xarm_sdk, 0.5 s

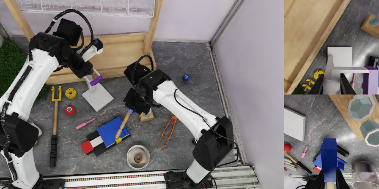R 282 -63 135, -2 27 -96, -47 -85 -23, 17. L 431 112 200, 25 -31 -92, -77 -64 0, 24. Camera 5 -6 865, 42 -13 -90, -6 -99 11
right.set_servo_cartesian([281.9, -62.8, 135.0, -166.8, 8.1, -26.8])
right.set_gripper_position(163)
left.set_servo_cartesian([431.2, 112.2, 200.0, 179.9, -23.4, -50.0])
left.set_gripper_position(226)

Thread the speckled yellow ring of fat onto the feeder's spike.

right.set_servo_cartesian([282.0, -62.7, 134.9, -166.8, 8.1, -26.8])
right.set_gripper_position(0)
left.set_servo_cartesian([430.8, 111.2, 197.9, 179.5, -23.3, -50.3])
left.set_gripper_position(403)
